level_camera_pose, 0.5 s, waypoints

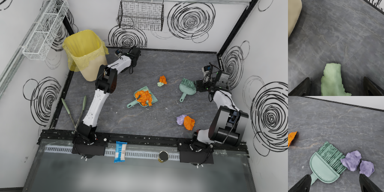R 360 807 545, -16 65 75, 98 0 20, 72. L -161 930 779, -49 71 50, 70 -3 71, 77. Camera 945, 1 88 48, 100 -1 0
R590702386484565575598500520072 L460733445451571550570497571077

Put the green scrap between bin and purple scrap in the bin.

R590702386485564575598500520073 L460733444451572549570499572074
